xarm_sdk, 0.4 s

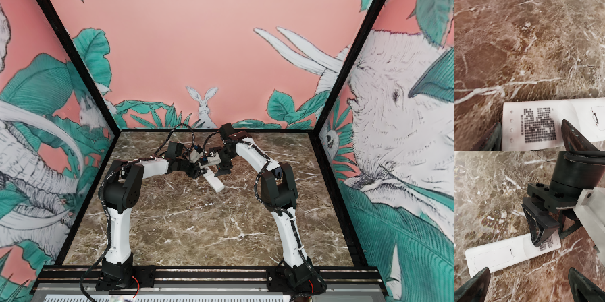R 427 8 101, 4 56 -83, 87 39 30, 85. L 472 70 27, 34 -68 -65, -80 -57 17, 64. Camera -119 -57 880, 63 0 -77, 1 -100 0
right.set_servo_cartesian([427.0, 7.8, 100.8, 160.2, -28.3, 123.5])
right.set_gripper_position(802)
left.set_servo_cartesian([472.0, 69.9, 26.8, 165.2, -47.7, -43.5])
left.set_gripper_position(603)

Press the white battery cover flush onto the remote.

right.set_servo_cartesian([397.2, -2.1, 63.5, 170.3, -28.9, 132.5])
right.set_gripper_position(807)
left.set_gripper_position(595)
